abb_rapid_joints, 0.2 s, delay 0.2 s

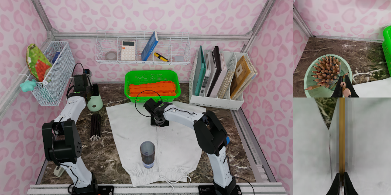R joints 41 122 93 -48 16 43, 370 -36 32, 33 -6 -94, -7 -100 4, 9. L joints 7 101 80 -13 2 1, 520 362 196, 81 7 -58, 8 -100 0, 5. Camera -128 40 876, 64 0 -77, 0 -100 -1
T_ROB_R: MoveAbsJ [41.4,122.1,92.6,-47.6,15.9,43.5], vmax, fine, tool0;
T_ROB_R: g_MoveTo 8.8;
T_ROB_L: MoveAbsJ [6.8,101.2,79.7,-12.9,1.8,0.8], vmax, fine, tool0;
T_ROB_L: g_MoveTo 5.1;

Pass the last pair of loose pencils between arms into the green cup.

T_ROB_R: MoveAbsJ [41.7,119.6,94.0,-48.1,15.8,43.8], vmax, fine, tool0;
T_ROB_R: g_MoveTo 0.0;
T_ROB_L: MoveAbsJ [6.7,104.5,74.8,-4.8,2.3,0.7], vmax, fine, tool0;
T_ROB_L: g_MoveTo 0.0;
